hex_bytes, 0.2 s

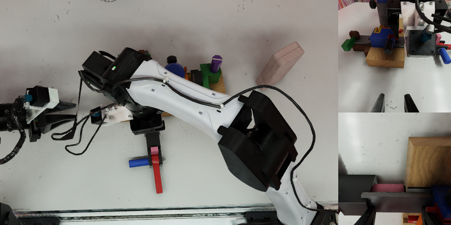R -8 799 248, 19 98 3, -16 0 99, 59. L -186 777 248, 91 36 20, 22 0 -98, 22. Camera 854, 4 95 31, 100 -4 0

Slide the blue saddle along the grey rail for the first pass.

8048397FF7FC7FA800298800800800800800800C12
